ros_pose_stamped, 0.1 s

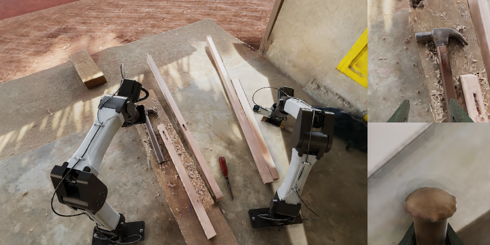R 453 -449 19, 29 -8 -95, 80 -53 29, 31. L 392 217 229, 44 7 -89, 13 -99 -1, 49. Camera -95 42 892, 56 -3 -83, -9 -100 -3
right_pose: {position: {x: 0.4532, y: -0.4485, z: 0.0191}, orientation: {x: 0.868, y: 0.473, z: 0.111, w: 0.108}}
right_gripper: {position: 0.0312}
left_pose: {position: {x: 0.3917, y: 0.2175, z: 0.2293}, orientation: {x: -0.971, y: -0.060, z: -0.230, w: 0.022}}
left_gripper: {position: 0.0488}

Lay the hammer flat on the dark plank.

right_pose: {position: {x: 0.4546, y: -0.4490, z: 0.0210}, orientation: {x: 0.868, y: 0.472, z: 0.111, w: 0.108}}
right_gripper: {position: 0.0253}
left_pose: {position: {x: 0.3736, y: 0.2246, z: 0.2410}, orientation: {x: -0.973, y: -0.028, z: -0.230, w: 0.010}}
left_gripper: {position: 0.0499}
